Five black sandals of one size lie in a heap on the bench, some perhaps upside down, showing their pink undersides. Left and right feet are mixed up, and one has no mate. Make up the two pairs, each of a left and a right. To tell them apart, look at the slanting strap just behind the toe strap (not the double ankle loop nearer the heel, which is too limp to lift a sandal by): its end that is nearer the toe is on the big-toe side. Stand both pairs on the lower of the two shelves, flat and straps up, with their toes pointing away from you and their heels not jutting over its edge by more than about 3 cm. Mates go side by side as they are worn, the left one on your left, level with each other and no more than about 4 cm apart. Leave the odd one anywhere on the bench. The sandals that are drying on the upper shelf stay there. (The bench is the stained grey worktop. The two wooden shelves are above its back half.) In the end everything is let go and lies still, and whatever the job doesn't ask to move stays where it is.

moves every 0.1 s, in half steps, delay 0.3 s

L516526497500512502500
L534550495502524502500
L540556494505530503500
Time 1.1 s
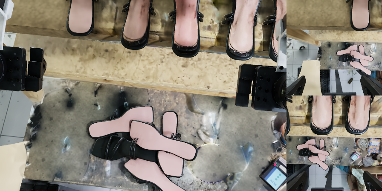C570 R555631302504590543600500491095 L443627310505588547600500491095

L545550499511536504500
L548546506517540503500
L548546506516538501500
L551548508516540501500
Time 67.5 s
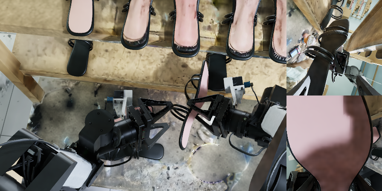C570 R529691311416536540529593478059 L515679302589519541504407536080

R502456518496508521490 L496498499
R501454516496508521490 L496500501
R501454514496508521490
R501456514498506519490 L498504498
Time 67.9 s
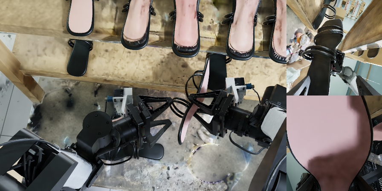C570 R529687312415529543516594469059 L515676303589514543497407536080

R501462514501504514490 L500504498
R503468514504502509490
R502470512508502507490
R502472512509502504490
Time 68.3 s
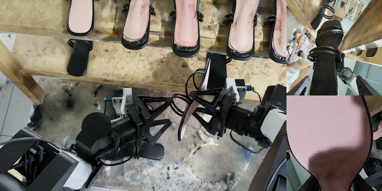C570 R528684313414525545507592462059 L515676303589513544497407535080

R502474510511500504490
R504472511511500502490
R504476509511500502490
R504482509508500500490
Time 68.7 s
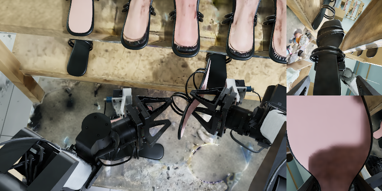C570 R528683313414523545504592461059 L515676303589513544497407535080

R504488509
R504494507
R503498503
hold
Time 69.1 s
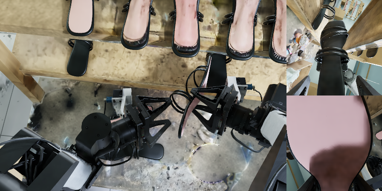C570 R528681314414521546503593464059 L515676303589514544497407536080

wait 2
L521498493502498502500
L539496490
L549494488502496502500
L542494497502492502500
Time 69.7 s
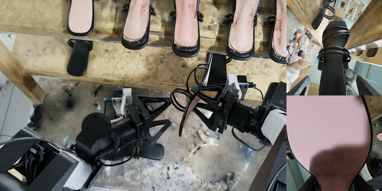C570 R529680314414520546503594465059 L515676303589514544497407535080

L529496504502490502500
L516500509500490502500
L514500509498492500500
L516498507
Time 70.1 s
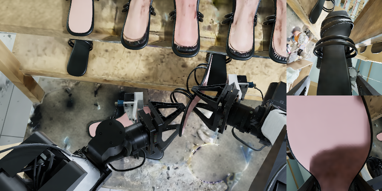C570 R529680314414520546503594465059 L522675299589513543498406533080

L519498502
L521498502
L517500503
L515500503
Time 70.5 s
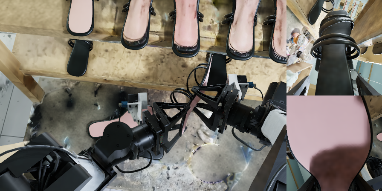C570 R529680314414520546503594465059 L525675300588513545498405532080

L513498501
L511498502496498499460
L509498502496498499460
L505498503498498498460
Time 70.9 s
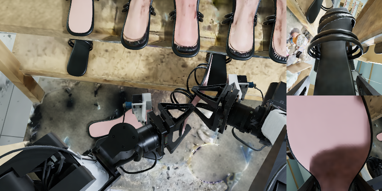C570 R529680314414520547503594465059 L527675299588514546498405532080

L504500501496500499460
L504500501496500499460
L504500501496500499460
L504500501
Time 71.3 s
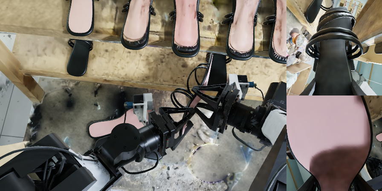C570 R529680314414520547504594466059 L528675300588513546498405532050

hold
hold
hold
hold
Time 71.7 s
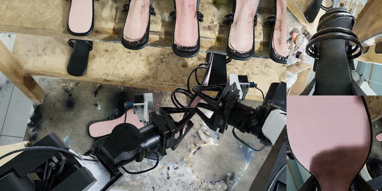C570 R529680314414520547504594466059 L528675300588514546498405532050

hold
R498500500500500500526
R498498500500500500526
R498498500500498500523
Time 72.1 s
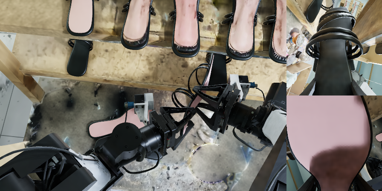C570 R530680314414521547504594465059 L528675300588514546498405532050

L500488502508500498490
L500488500508502498490
L500488500508502498490
R525498484 L500490500508502498490
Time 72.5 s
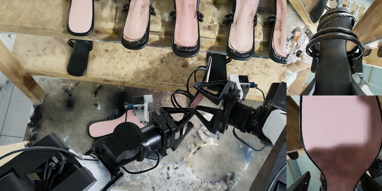C570 R529680315414520547503594465084 L528676300587516546498407537050

R551494469 L500490500508502498490
R554494464 L500492500506500499490
R547502453498500488500 L496508501512498516490
R525506444497494474500 L493516504519496531490
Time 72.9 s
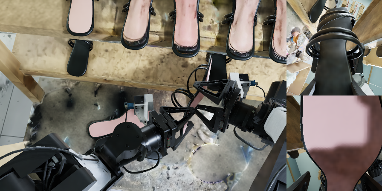C570 R531678315414520546505594467084 L528675300587515546497406535050

R520518449498490462500 L490520508525496542490
R525524456502488451500 L489516515528494545490
R527534462503488448500 L490520522530494547490
R525544464501488447500 L491526524529494551490
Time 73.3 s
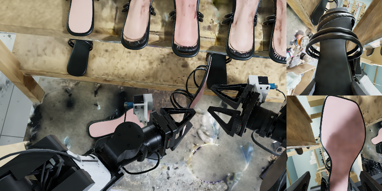C570 R540677311416523549509595471084 L527677300586520547505405531050

R524550466501486447500 L489528525529494551490
R524554466503488444500 L489522525530494553490
R526554470503488444500 L489518525531494551490
R529554471504490444500 L487514525531492551490
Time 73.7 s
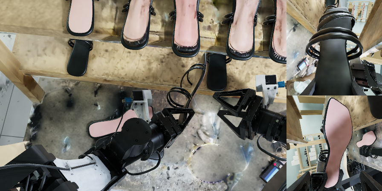C570 R543678308421539548533592479084 L526682302579533551527406519050

R531550475504492444500 L485512526531492551490
R530550475504492442500 L483512528530492553490
R530548479506492441500 L484512530530492553490
R533546481506492441500 L482516530530490555490
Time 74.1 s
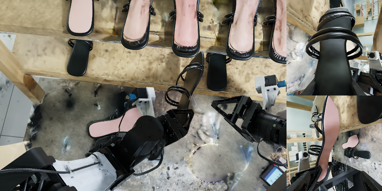C570 R546682306430554547555582487084 L525687304569545556550414507050

R531546483506492441500 L480522529528490555490
R531546483506492441500 L477528527527490558490
R532544485506492441500 L476528530527490558490
R536542486506494441500 L474526534529490557490
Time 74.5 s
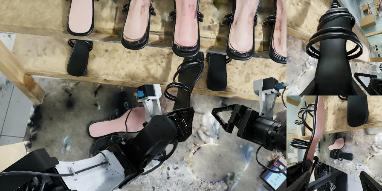C570 R549686304444567549574567495084 L525688307557552564569428497050

R536540488508494441500 L473526536529492557490
R539538490508494441500 L471524539527492558490
R539536492508496441500 L475522544527492558490
R540532494510496439500 L477520548527494558490
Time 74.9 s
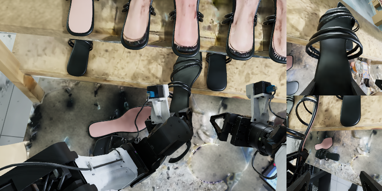C570 R550689302458576550588547503084 L523694310542557570585449490050

R540530494510496439500 L482518559527494558490
R542526495511498438500 L484516569527494560490
R540520498507502454500 L487508584521492543490
R536516498504506469500 L487500595516492527490
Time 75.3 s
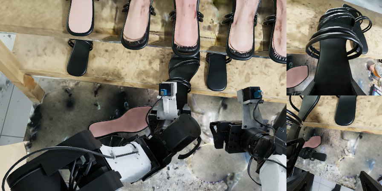C570 R552693300475581553597523511084 L522699316528558577595474485050

R533510501500508480500 L482494581512492516490
R526512499499508486500 L489492576508492509490
R520514496498506488500 L500494566505496505490
R517514494498506490500 L507496562
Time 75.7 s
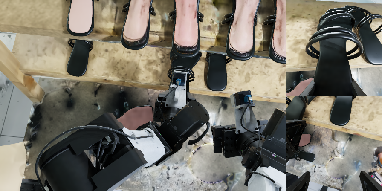C570 R554694300487581557599505515084 L523702327517556581598494483050

R515512495496506493500 L505500552
R509508496497504497500 L500508541496498501490
R508504498 L500514531492498502490
R504504499 L499516523490498502490
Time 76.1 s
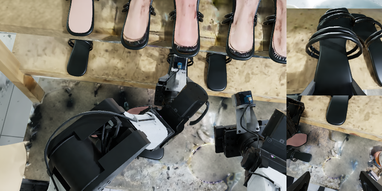C570 R556695300491582557599501514084 L523701337514554583599497485050

R500504498 L498518519490498502490
L497518515490498502490
L495518513490498502490
L494518509493498504490
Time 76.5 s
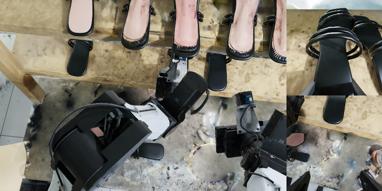C570 R557695300493582557599499513084 L524702342515556582599497485050

L495518507495496503490
L495514505
L495510505
L495504505
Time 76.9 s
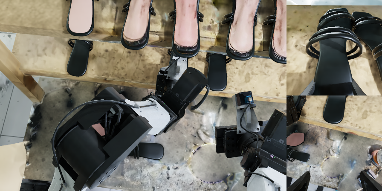C570 R557695300493582557599499513084 L524704344515559580599497484050

L495502505
L495502505
L495502505
L495502505
L495502503
L495502503
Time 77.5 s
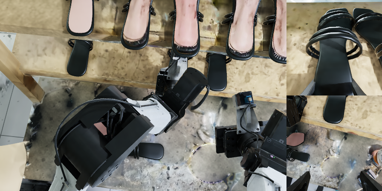C570 R557696300493582557599499513084 L524706344514560579599498484050

L494502501
L496502501
L496502501
L496502501
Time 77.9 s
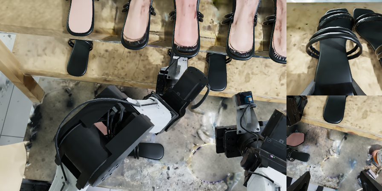C570 R557696300493582557599499513084 L524706344514560579599498484050

L496502499
hold
hold
hold
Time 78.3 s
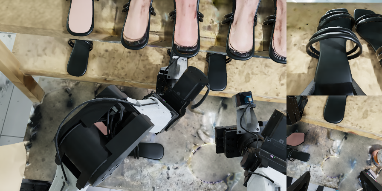C570 R556696300493582556599500513084 L524706344513560579599498485050

hold
hold
L500502498500500500532
L500502498500500500532
L500502498500502500527
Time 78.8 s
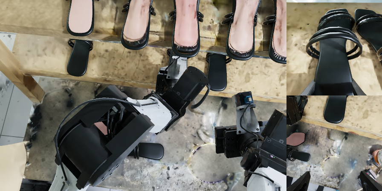C570 R556696300493582556599500513084 L523706344513560579599498486050

hold
L502504498
L501504496
L501506496
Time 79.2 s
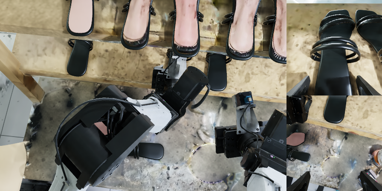C570 R556696300493582556599500513084 L523705345512559580599498486080

L497496468
L493484440
L494476432
R488514501502490500500 L495476419
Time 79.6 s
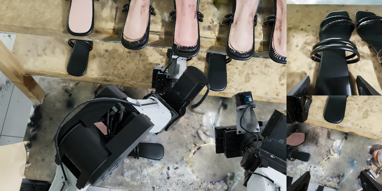C570 R556696300493582556599500513084 L523705345512559580599498487080

R474530501502478502500 L497474419
R465540501502470502500 L491474418
R460542506506464501500 L471470429496498499500
R455538511510460500500 L448466439490502500500
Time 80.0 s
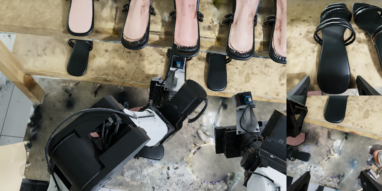C570 R556697299491582556599501515084 L521705334514560578599499484080

R460530515512462499500 L440466449488504501500
R460530515514462499500 L431474465486506501500
R460528515516462499500 L425486475482508504500
R458530513514462499500 L421494482481510506500
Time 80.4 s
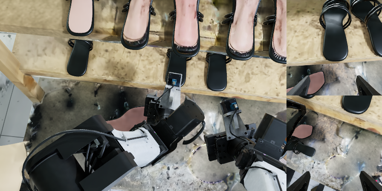C570 R549705297480583551595505529084 L517702322515562577598499482080

R457532511514460499500 L420496480481512506500
R458530513514460499500 L424496479481516506500
R457532509515460501500 L428498477481518508500
R455532508513460501500 L428498477481520508500
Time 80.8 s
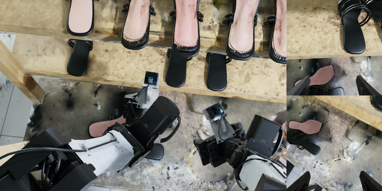C570 R543712297469582548589506545084 L503699320514567573599497484080

R455532508513460501500 L427500473483520508500
R455530510515462501500 L428502470483520506500
R458530513515462503500 L428504468483520506500
R459530517517462503500 L430502470483520506500
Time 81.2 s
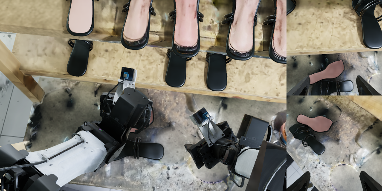C570 R536719297459581543579507561084 L489697319514572568598498482080

R459530517517462503500 L432502469485520505500
R456532513515462503500 L434504467485520505500
R455534511515462503500 L433504463484520503500
R455534510513462503500 L435504463484520503500
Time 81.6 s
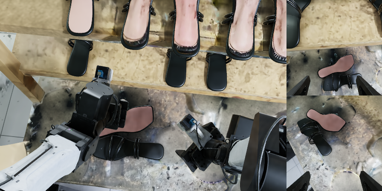C570 R530726296450579536566508574084 L474697318514576564598499481080

R454536506513462505500 L437502462486520503500
R454538504511462506500 L441502461488520502500
R453538500511462506500 L443502463490520500500
R453540498509462506500 L443498463492520500500
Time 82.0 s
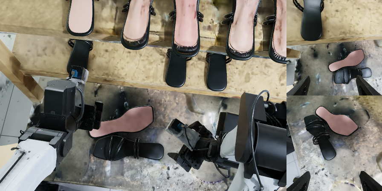C570 R523732296443577529551506586084 L459696316512579560598500480080

R454540495509464506500 L447496464493520497500
R458538495508468507500 L457490470495520497500
R466528493506474507500 L474486481499520496500
R472526492506476507500 L497482495503520495500
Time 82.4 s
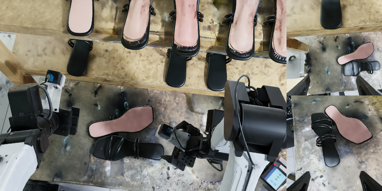C570 R517739297437575520535504594084 L445697312510582556598501480080

R476526491503478505500 L514484499503518495500
R477528487501480506500 L521486502503516495500
R478526484499482504500 L517486503501512496500
R480522482499484504500 L517486503501510496500
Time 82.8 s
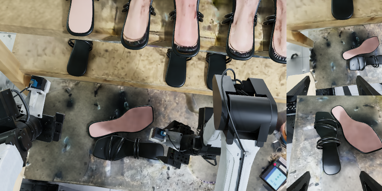C570 R512745298434573515522500597084 L437698308511584554597501477080

R482518481497486505500 L515486503501508494500
R484518481497488505500 L513488503503506495500
R484518481495488505500 L508492500
R483518479495488505500 L506494501
